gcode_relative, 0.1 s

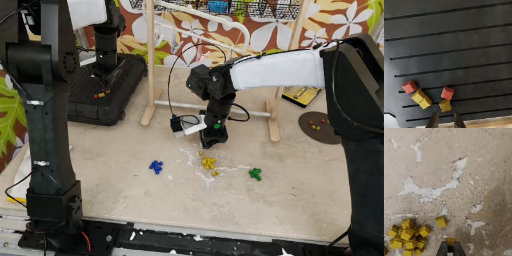R 277 22 34, -1 15 -99, 98 17 2, 7. L 421 349 111, 6 21 -98, 98 -19 2, 17. Camera -162 38 539, 70 4 -71, 9 -100 3

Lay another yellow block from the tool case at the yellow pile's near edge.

T1 G91 G1 X0.4 Y0.1 Z0.4 A0.0 B0.0 C0.0 S2.4
T2 G91 G1 X0.2 Y0.1 Z0.5 A0.0 B0.0 C0.0 S16.5
